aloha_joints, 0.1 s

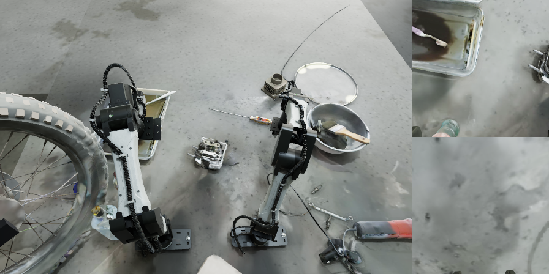R joints -19 118 97 -65 0 0, 390 -311 88, 8 -2 -100, -33 -94 0, 32. L joints 12 77 98 -83 6 12, 276 216 315, 48 -1 -88, -3 -100 0, 94. Camera -190 20 968, 56 -1 -83, -3 -100 -1
[0.217, 1.343, 1.718, -1.457, 0.108, 0.212, 1.00, -0.335, 2.056, 1.697, -1.132, -0.004, -0.004, 0.34]

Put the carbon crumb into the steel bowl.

[0.217, 1.343, 1.718, -1.457, 0.108, 0.212, 1.00, -0.317, 2.062, 1.704, -0.948, -0.004, -0.003, 0.34]
